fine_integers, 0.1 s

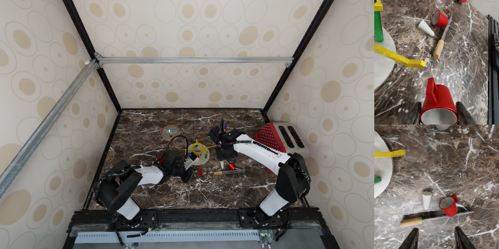R 279 -161 122, 23 -21 -95, 4 -97 22, 44. L 202 0 65, 7 -84 -53, -83 -35 44, 39. Camera -120 66 885, 63 -2 -77, -2 -100 1
27857,-16120,12217,29056,934,3269,4374,20249,26,6502,19637,-9959,6412,3925

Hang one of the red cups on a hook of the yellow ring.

27261,-16999,10555,27793,4137,4540,4356,21836,-1353,8602,18507,-10433,7535,3262
